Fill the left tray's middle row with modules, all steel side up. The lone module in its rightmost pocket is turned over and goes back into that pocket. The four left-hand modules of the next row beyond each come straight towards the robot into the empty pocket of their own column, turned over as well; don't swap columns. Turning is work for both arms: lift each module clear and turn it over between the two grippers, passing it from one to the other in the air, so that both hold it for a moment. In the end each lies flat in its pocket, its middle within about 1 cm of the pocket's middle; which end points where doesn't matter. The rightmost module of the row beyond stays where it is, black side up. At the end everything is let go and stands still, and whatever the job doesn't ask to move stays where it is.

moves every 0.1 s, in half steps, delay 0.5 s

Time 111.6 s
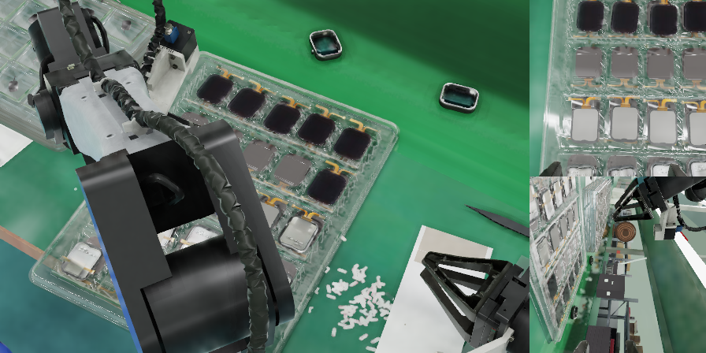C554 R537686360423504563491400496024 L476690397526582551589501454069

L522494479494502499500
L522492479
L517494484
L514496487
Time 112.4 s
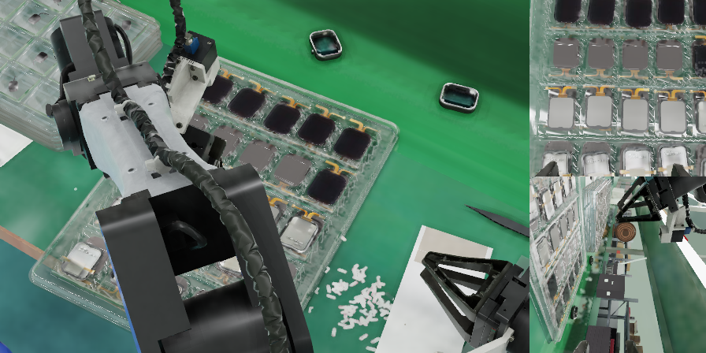C554 R537686360423504563491400496024 L480687393525583550589500454069

L509498494
L506498497
hold
hold
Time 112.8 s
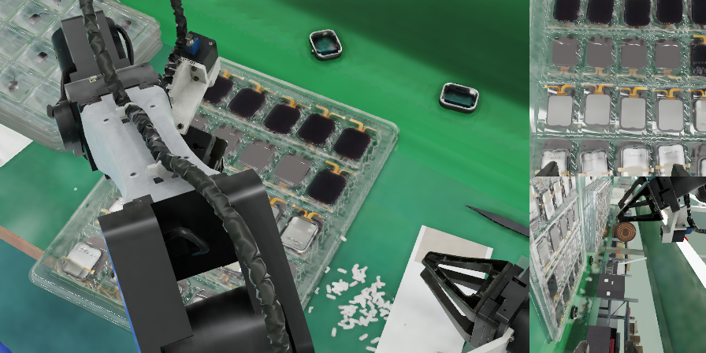C554 R537686360423504563491400496024 L480687392526583549589500454069

hold
hold
hold
hold
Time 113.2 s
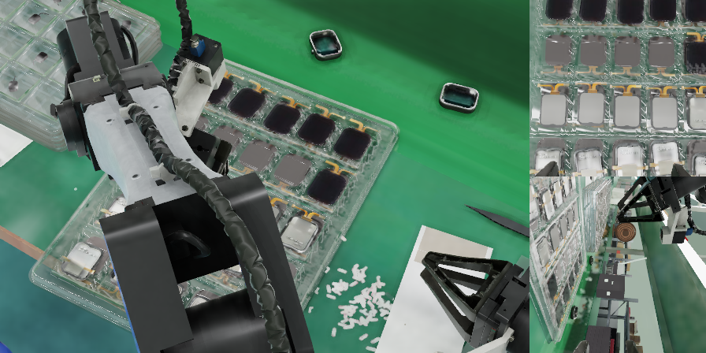C554 R537686360423504563491400496024 L482687392526584548588499453069

hold
hold
hold
hold
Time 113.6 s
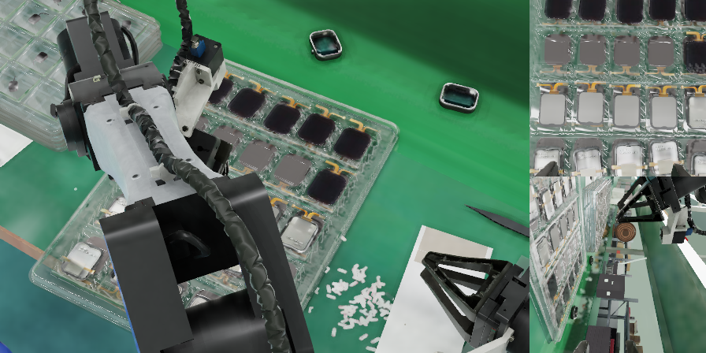C554 R537686360423504563491400496024 L482688391526584548588499453069

hold
hold
hold
hold
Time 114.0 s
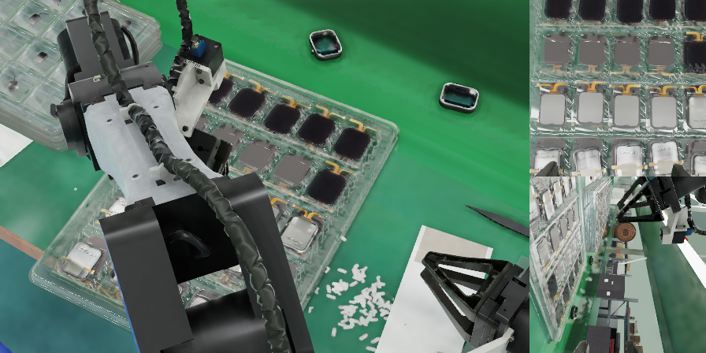C554 R537686360423504563491400496024 L482688391526584548588499453069

done
